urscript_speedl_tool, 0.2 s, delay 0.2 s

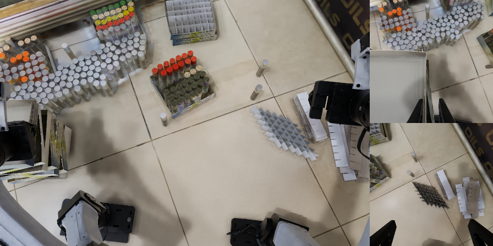R 294 499 206, 6 87 49, 99 0 -11, 95. L -326 554 163, -2 83 56, 100 -2 7, 22. Camera 810, 0 95 30, 100 0 0

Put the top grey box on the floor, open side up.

speedl(in_tool([0.000, 0.000, 0.000, 0.00, 0.00, 0.00]), a=5) # right
rq_move(0) # right
speedl(in_tool([-0.017, 0.002, 0.025, 0.00, 0.00, 0.00]), a=5) # left
rq_move(195) # left
